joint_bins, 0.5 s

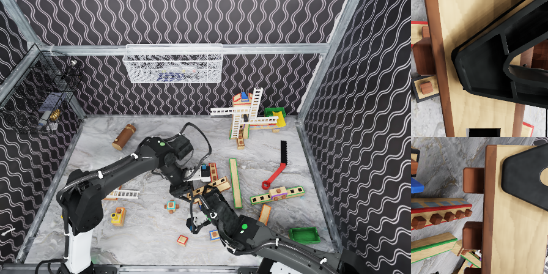R joints 55 57 29 -9 32 -90, 243 -118 149, 82 25 -52, 36 48 80, 62. L joints -36 118 102 -69 35 38, 240 -45 133, -34 -46 -82, -91 -5 41, 32. Camera -101 -108 914, 62 1 -79, 1 -100 -1

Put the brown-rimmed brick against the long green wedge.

128 129 129 127 128 128 171 128 128 128 128 128 128 0
